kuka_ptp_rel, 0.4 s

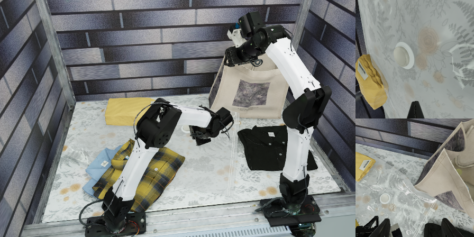R joints 20 103 130 -71 4 3, 423 -166 373, 69 18 -70, 26 -97 0, 57. L joints -56 127 95 -44 -46 21, 363 -11 65, 69 26 -68, -64 -22 -74, 0. Camera -498 152 874, 76 -9 -64, -11 -99 0

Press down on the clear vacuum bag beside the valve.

R: PTP_REL {A1 4.57, A2 2.74, A3 -3.28, A4 1.07, A5 0.39, A6 2.28}
R: GRIP(57.9)
L: PTP_REL {A1 -0.13, A2 3.98, A3 0.99, A4 2.84, A5 0.11, A6 -0.25}
